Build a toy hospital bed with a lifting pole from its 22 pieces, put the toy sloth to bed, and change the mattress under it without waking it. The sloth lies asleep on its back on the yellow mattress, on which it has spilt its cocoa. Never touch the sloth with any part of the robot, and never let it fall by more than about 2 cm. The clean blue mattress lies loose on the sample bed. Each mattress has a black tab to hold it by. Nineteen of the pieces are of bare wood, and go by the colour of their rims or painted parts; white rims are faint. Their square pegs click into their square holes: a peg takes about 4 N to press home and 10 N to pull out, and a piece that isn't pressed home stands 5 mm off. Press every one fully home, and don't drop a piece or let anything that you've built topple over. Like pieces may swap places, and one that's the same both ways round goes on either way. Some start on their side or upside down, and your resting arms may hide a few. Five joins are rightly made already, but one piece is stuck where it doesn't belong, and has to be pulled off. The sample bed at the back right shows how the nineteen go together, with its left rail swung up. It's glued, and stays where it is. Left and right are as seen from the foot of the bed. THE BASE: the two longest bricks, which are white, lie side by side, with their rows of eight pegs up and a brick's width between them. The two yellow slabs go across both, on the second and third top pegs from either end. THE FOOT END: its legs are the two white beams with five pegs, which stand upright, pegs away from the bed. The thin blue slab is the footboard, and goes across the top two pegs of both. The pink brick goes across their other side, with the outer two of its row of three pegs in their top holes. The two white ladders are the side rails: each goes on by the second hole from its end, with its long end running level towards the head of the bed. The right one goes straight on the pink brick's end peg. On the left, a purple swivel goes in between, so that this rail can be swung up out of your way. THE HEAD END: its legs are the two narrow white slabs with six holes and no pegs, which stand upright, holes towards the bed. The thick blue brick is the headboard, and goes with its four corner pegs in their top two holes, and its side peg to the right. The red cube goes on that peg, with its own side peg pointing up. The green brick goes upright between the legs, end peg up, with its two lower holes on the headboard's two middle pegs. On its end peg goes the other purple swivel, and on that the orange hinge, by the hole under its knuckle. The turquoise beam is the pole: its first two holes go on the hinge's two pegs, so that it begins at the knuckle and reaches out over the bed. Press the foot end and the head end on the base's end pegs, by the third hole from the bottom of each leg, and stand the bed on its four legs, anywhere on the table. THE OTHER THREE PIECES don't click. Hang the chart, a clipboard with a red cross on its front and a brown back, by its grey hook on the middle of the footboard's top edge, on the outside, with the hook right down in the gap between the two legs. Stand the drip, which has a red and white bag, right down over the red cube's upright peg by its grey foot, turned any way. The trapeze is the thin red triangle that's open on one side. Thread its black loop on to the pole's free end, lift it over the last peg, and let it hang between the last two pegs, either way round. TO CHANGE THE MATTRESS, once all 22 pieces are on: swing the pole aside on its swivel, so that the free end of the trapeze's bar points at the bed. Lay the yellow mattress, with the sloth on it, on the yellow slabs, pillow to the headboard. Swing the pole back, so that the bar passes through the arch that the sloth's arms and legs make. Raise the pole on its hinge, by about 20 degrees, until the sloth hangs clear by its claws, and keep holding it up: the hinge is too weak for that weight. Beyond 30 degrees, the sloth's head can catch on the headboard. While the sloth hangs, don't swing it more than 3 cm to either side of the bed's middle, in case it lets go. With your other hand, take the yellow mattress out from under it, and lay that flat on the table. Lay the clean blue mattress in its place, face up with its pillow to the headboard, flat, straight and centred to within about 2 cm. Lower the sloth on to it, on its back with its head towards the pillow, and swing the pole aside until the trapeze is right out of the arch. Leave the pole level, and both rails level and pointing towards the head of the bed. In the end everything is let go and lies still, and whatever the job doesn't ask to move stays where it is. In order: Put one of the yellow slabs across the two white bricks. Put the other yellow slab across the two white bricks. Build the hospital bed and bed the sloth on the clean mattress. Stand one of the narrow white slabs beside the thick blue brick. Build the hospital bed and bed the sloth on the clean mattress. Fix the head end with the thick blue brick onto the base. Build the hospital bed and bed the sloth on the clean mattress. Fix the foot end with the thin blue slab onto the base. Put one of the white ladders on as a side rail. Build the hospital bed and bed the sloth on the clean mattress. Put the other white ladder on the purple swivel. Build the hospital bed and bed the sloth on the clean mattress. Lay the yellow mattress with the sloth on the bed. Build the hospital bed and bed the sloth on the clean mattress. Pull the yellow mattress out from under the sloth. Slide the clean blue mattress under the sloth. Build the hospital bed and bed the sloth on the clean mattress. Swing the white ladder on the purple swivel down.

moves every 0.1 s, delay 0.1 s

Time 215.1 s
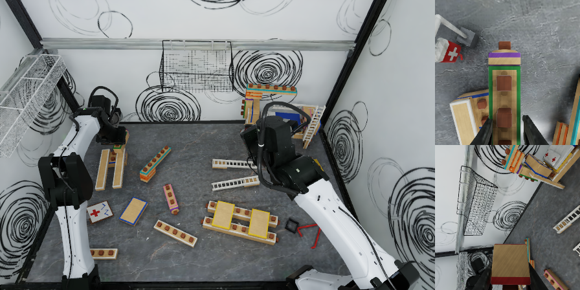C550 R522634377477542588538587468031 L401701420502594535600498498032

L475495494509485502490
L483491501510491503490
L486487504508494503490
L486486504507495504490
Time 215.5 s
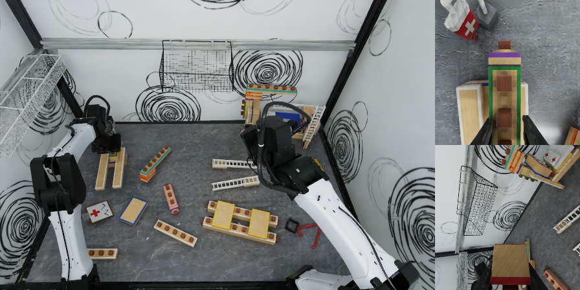C550 R522634377477542588538587468031 L397706416499593536600497509032

L486486503506495503490
L487486502505495503490
L487486501505496503490
L487485501505496503490
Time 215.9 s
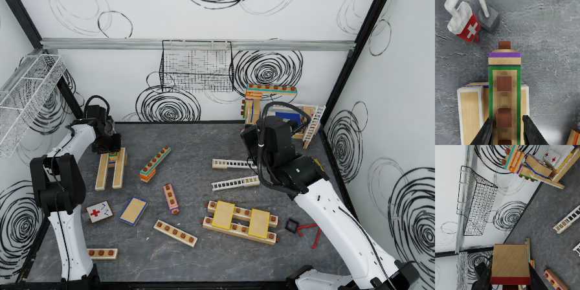C550 R522634377477542588538587468031 L396706417498593538599498510032

L487486501505496503490
L488486501504496503490
L488485500504496503490
L488485500504496503490
L488485500504496503490
L488485500504496503490
L488485500504496503490
L488486500504496503490
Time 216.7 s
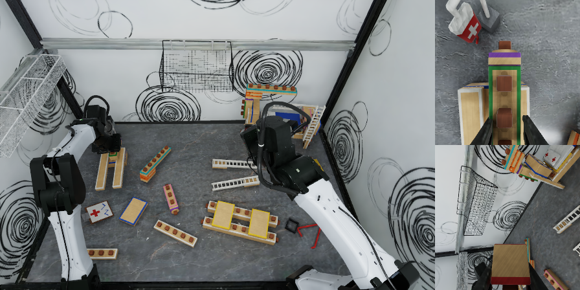C550 R522634377477542588538587468031 L396706417498593538599498511032

L491486501504497503490
L495486502504498502490
L499486503504500501490
L501487503504500500490
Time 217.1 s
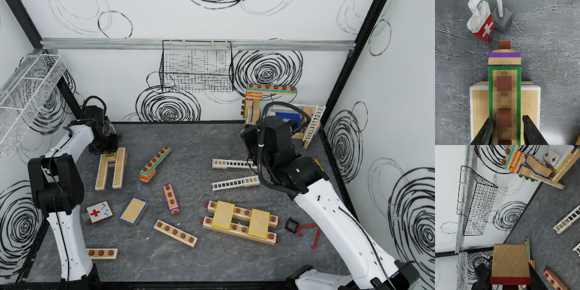C550 R522634377477542588538587468031 L393706416494592538599500514032

L501487503504501500490
L501486503504501500490
L502486504504501500490
L502486504504501500490
L502486504504501500490
L502486504504501500490
L502486504504501500490
L501486504504501500490
L502489504504501500490
L502493503
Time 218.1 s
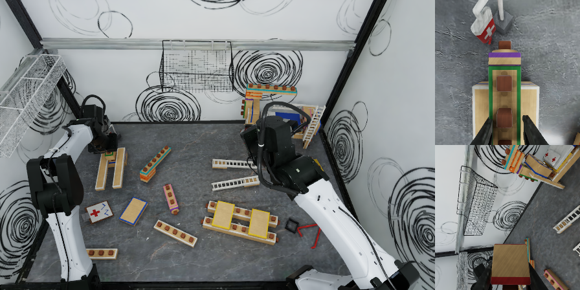C550 R522634377477542588538587468031 L393704416494592539599500514032

L502497502
L502500501
L502503501502501499490
L502504500502502499490
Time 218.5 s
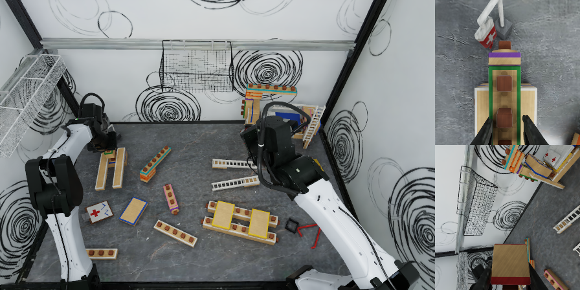C550 R522634377477542588538587468031 L392703417494591541599500514032

L503506500503502498490
L502505500502501499490
L501505501501501499490
L499504504501501500490
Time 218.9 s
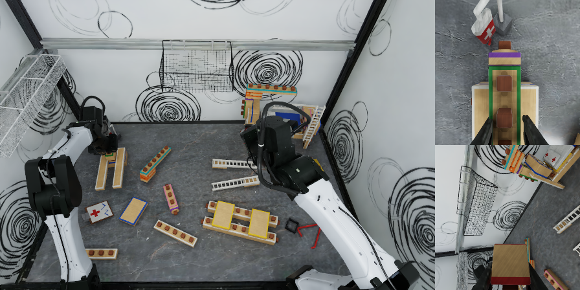C550 R522634377477542588538587468031 L393705416494591542599500514032

L498504506502501501490
L499504508
L500506509503501500490
L502509506501501499490
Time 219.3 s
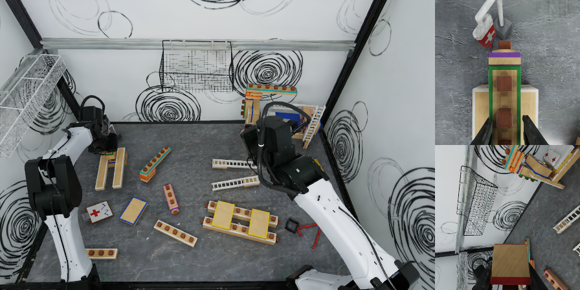C550 R522634377477542588538587468031 L393704417494590544599500514032

L503512504500502498490
L503516500497501498490
L501519498496501499490
L500519500497501500490
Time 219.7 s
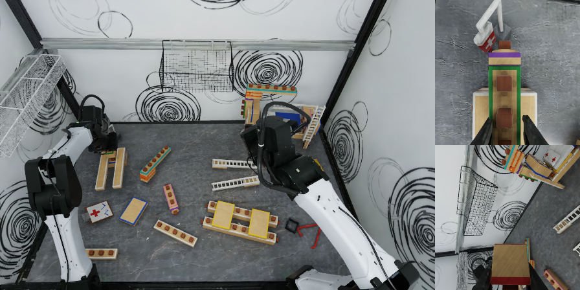C550 R522634377477542588538587468031 L392704418494589545599500514032

L499520503
L500521505498501500490
L501521507499501499490
L501524503
L502527499497501499490
L502530495495501499490
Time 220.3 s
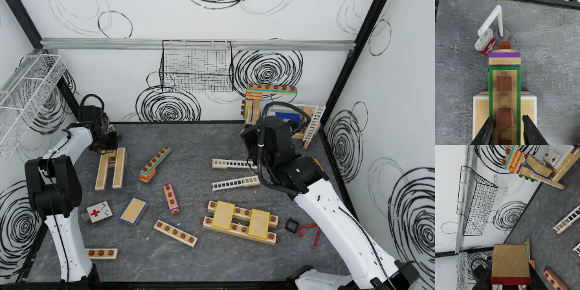C550 R522634377477542588538587468031 L392704419494588547599499514032

L501525496495501499490
L501522499496501499490
L501522500497501499490
L501524500497501499490
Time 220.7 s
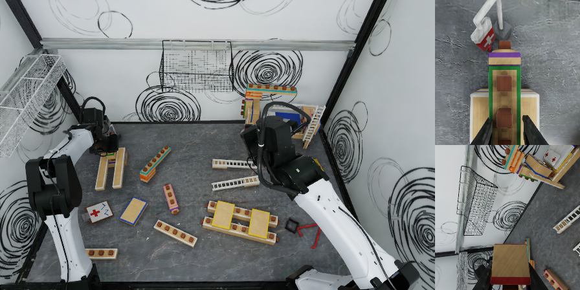C550 R522634377477542588538587468031 L393706418494589546599500514032

L500500500500500500490
L500500500
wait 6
L501500498498500500490
L501500495497500500490
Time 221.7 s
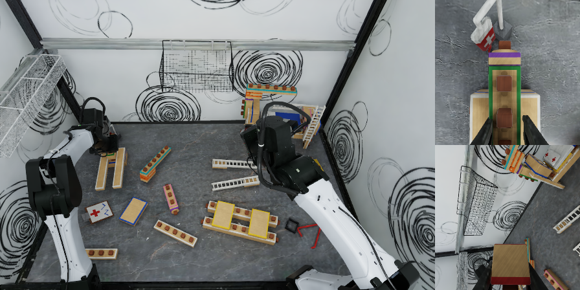C550 R522634377477542588538587468031 L392706418494589546599500514032

L502498493494501499490
L502497492492501499490
L501495497494501499490
L501501499494501500490
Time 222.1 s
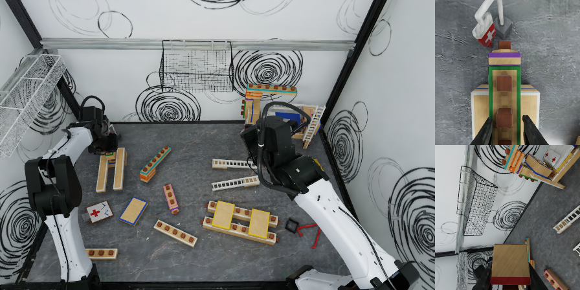C550 R522634377477542588538587468031 L393703417494590543599500514032

L501511499495501500490
L501518500496501500490
L501522500496501500490
L501523500495501500490
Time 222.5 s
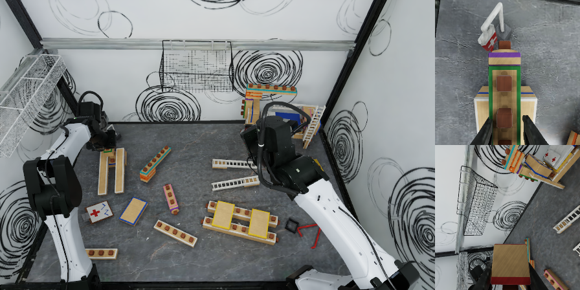C550 R523634377477542588538587468031 L392700417494590543599500514032

L501524500495501500490
L501524500495501499490
L501522500496501499490
L501520500496501500490
L501520500496501500490
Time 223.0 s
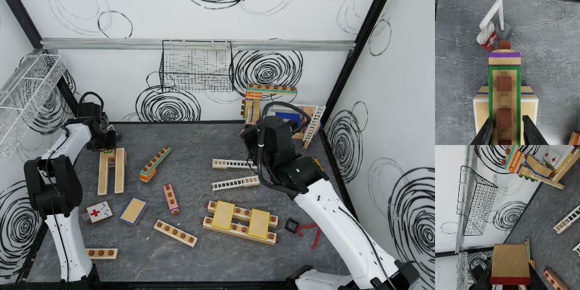C550 R523634377477542588538587468031 L392701417494590542599500514032

L501520500496501500490
L501520500496501500490
L501520500496501500490
L501520500496501500490
L501518500497501500490
L501511500
L501503501
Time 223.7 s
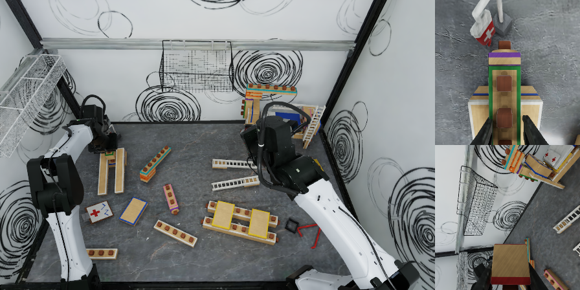C550 R523634377477542588538587468031 L393705417495592539599500514032

hold
hold
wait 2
L500495505503500500490
L500489509505500501490
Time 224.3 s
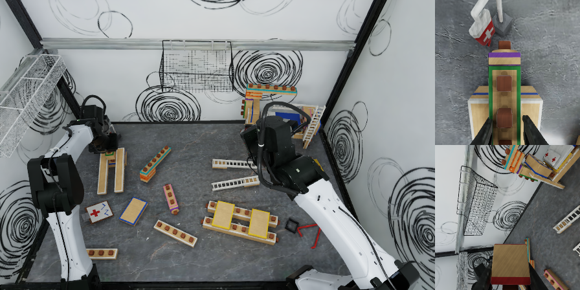C550 R523634377477542588538587468031 L392706417494592540599500514032

L500484508514500501490
L500480505522501502490
L501483494521501502490
L502479489519501502490
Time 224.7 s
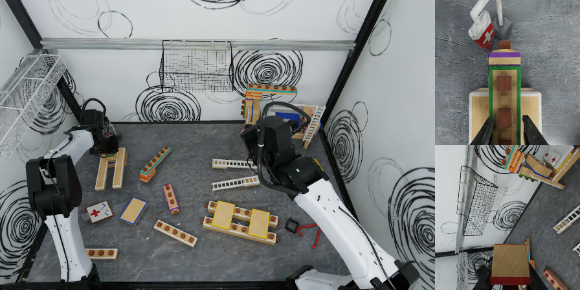C550 R523634377477542588538587468031 L393707416494588547599500513032

L501483495513500501490
L501488497507500500490
L500490501504500500490
L500491501503500500490
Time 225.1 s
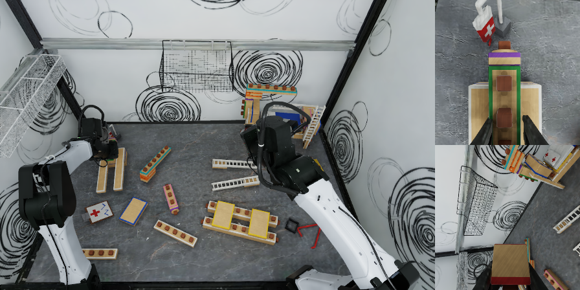C550 R523634377477542588538587468031 L393707413493584554599500513032

L501491501503500500490
L500492500503500500490
L500492500503500500490
L500492500
L501492499
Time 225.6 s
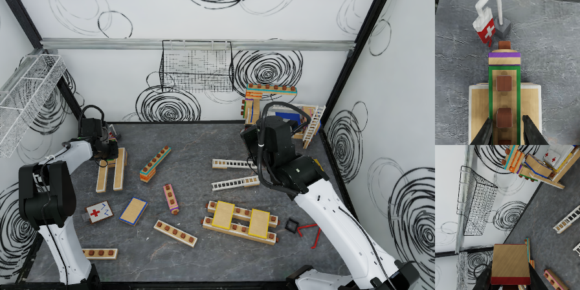C550 R523634377477542588538587468031 L393707413493583555599500513032

L501492499
L501492499
L501491499
L500491499
L500492499
L500492499
L501492499
L501492499
L501492499
L500492499
L500492499
L500492499
L500492499
L501491499
L500492499
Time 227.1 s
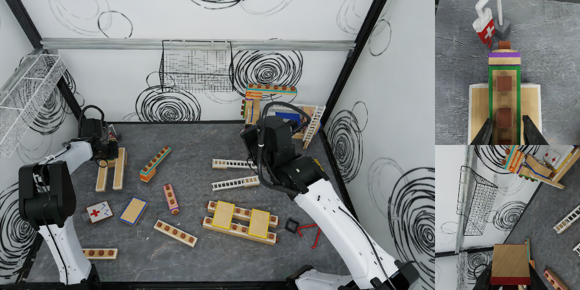C550 R523634377477542588538587468031 L393707413493583555599500513032

L500492500
L500494500
L501495500
L501495500
